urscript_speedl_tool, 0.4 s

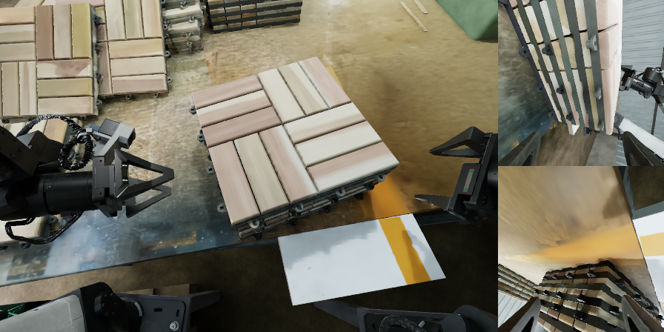R 285 353 158, -29 84 45, -40 32 -86, 79. L -157 325 142, 89 38 25, 40 -91 -4, 79. Camera 453, -5 89 46, 100 6 0

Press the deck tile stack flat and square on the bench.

speedl(in_tool([0.000, 0.003, 0.001, -0.02, 0.00, 0.00]), a=5) # right
rq_move(40) # right
speedl(in_tool([-0.001, 0.000, 0.000, 0.00, 0.00, -0.01]), a=5) # left
rq_move(38) # left
